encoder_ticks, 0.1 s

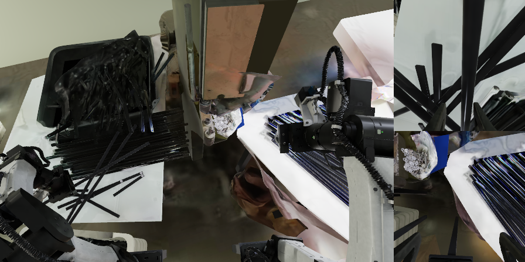R joints -11 78 97 -83 -6 -11, 281 -265 284, 43 2 -90, 3 -100 -1, 94. L joints 41 107 72 -58 2 -79, 248 434 33, -1 -6 -100, 87 49 -3, 34. Camera 54 12 798, 45 -3 -89, -7 -100 0
1928,2939,3149,1098,1984,1924,94,2513,3261,2870,1386,2074,1151,34

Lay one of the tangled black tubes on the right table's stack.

2039,2902,3091,1110,2016,1925,94,2503,3270,2856,1427,2089,1152,33
